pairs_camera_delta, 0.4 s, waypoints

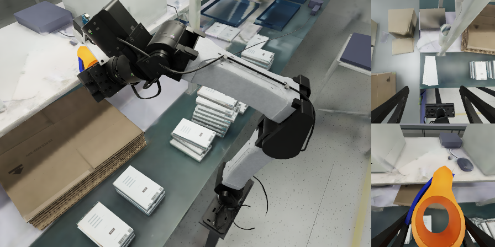R -191 -111 545, -64 -4 77, 62 -63 47, 84. L -472 347 242, -41 32 86, 58 -63 51, 94. Camera 834, 1 -63 -77

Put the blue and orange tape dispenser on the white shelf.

R: position x=-23 y=-7 z=-7 rotation rx=-0.8 ry=-4.3 rz=-1.5 grip=-10 | L: position x=+0 y=+0 z=+0 grip=+1
